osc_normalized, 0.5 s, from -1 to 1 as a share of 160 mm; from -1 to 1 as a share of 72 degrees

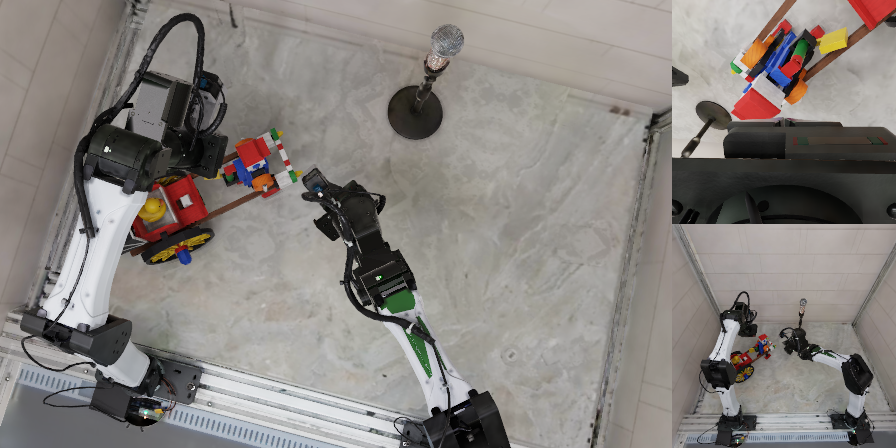R 428 51 165, 62 58 -54, -76 61 -21, 0. L 424 231 256, 33 -25 -91, 13 97 -22, 0. Camera 236 -15 1139, 13 3 -99, 24 -97 0

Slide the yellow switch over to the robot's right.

[-0.003, 0.014, -0.011, 0.000, 0.011, -0.017, 1.00, -0.033, 0.187, -0.185, -0.046, 0.074, 0.437, 1.00]
